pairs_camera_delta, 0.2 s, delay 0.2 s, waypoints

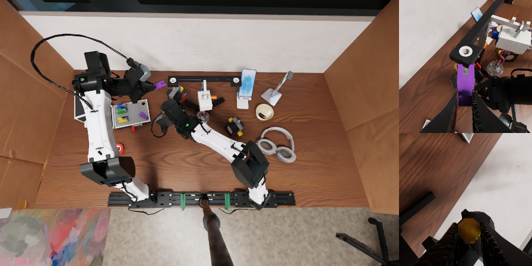R -134 -133 807, -35 -54 77, -57 -53 -63, 22. L -185 -179 661, 68 -21 70, 51 82 -25, 13. Camera 902, 2 -33 -94

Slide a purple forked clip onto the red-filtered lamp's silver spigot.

R: position x=+2 y=-4 z=-18 rotation rx=+0.2 ry=+0.2 rz=+0.0 grip=-22 | L: position x=+16 y=-10 z=+8 rotation rx=-1.1 ry=-1.7 rz=-0.5 grip=-13
